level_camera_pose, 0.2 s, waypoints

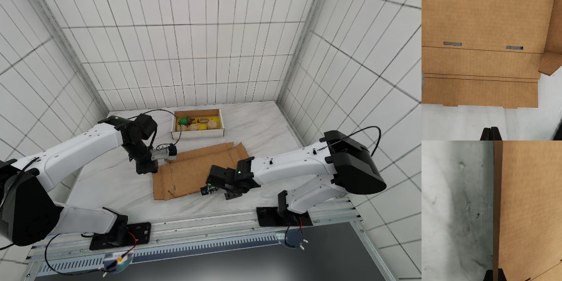R 66 643 318, -11 89 45, -24 -46 85, 2. L -220 558 333, 15 99 2, 34 -4 -94, 0. Camera 675, 0 75 66, 100 0 0
R517661329489589545476454585002 L445639333515599502534496406000

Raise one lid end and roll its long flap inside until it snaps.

R517661329489589545476454585000 L446637338523597504518500402000
